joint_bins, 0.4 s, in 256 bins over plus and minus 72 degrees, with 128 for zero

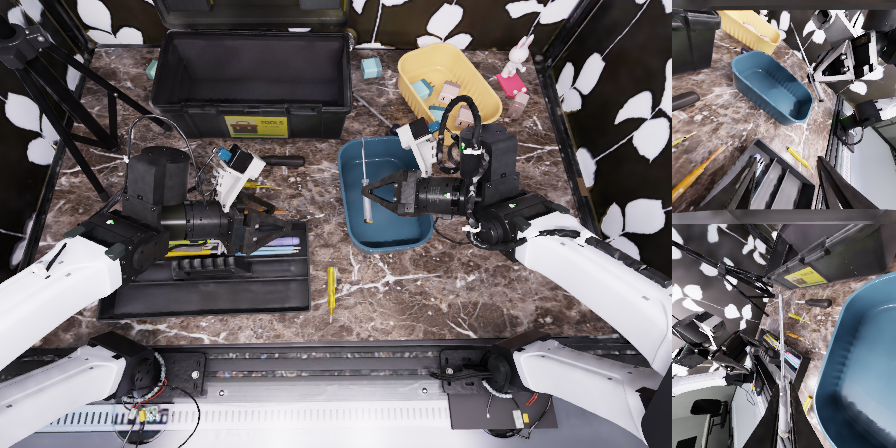R joints 20 75 39 -1 -47 32, 273 -76 167, 27 87 -41, 35 -48 -80, 11. L joints -23 66 33 -7 43 -4, 234 80 146, 24 -84 -48, -71 -49 51, 62. Camera 0 0 700, 38 -3 -93, -1 -100 3

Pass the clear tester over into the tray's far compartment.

131 138 123 173 115 142 0 126 139 120 182 142 91 171
